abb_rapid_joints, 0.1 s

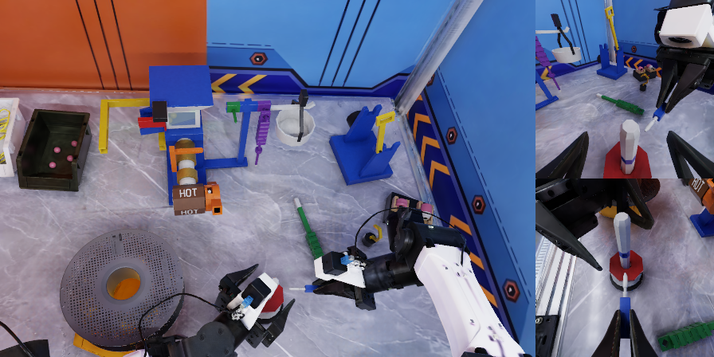R joints -11 77 49 -73 -49 -102, 191 -213 125, 2 76 -65, 100 -6 -4, 11. L joints -75 101 39 51 -26 -5, 193 -120 137, 65 -73 -19, -75 -66 1, 86. Camera 6 2 847, 50 -16 -85, -9 -99 14
T_ROB_R: MoveAbsJ [-10.8,77.4,49.4,-73.0,-48.7,-102.2], vmax, fine, tool0;
T_ROB_R: g_MoveTo 11.0;
T_ROB_L: MoveAbsJ [-74.6,100.6,39.3,50.6,-25.7,-5.1], vmax, fine, tool0;
T_ROB_L: g_MoveTo 85.9;

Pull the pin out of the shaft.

T_ROB_R: g_MoveTo 0.0;
T_ROB_L: MoveAbsJ [-74.5,100.4,39.6,50.5,-25.8,-4.8], vmax, fine, tool0;
T_ROB_L: g_MoveTo 86.3;
